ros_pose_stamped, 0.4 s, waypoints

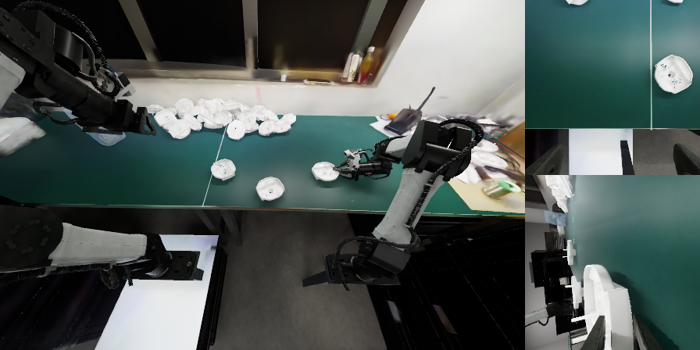R 388 -338 25, 24 89 -40, 5 -42 -90, 25. L 282 357 302, 45 1 -89, 0 -100 -1, 91. Camera -71 -4 557, 62 1 -78, 2 -100 0
right_pose: {position: {x: 0.3876, y: -0.3382, z: 0.0252}, orientation: {x: -0.836, y: 0.043, z: -0.113, w: 0.536}}
right_gripper: {position: 0.0249}
left_pose: {position: {x: 0.2816, y: 0.3571, z: 0.3022}, orientation: {x: -0.972, y: -0.001, z: -0.233, w: 0.005}}
left_gripper: {position: 0.0914}

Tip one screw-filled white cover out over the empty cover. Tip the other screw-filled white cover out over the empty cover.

right_pose: {position: {x: 0.3814, y: -0.3607, z: 0.0432}, orientation: {x: -0.835, y: 0.042, z: -0.112, w: 0.537}}
right_gripper: {position: 0.0257}
left_pose: {position: {x: 0.2819, y: 0.3562, z: 0.3021}, orientation: {x: -0.971, y: -0.005, z: -0.238, w: 0.005}}
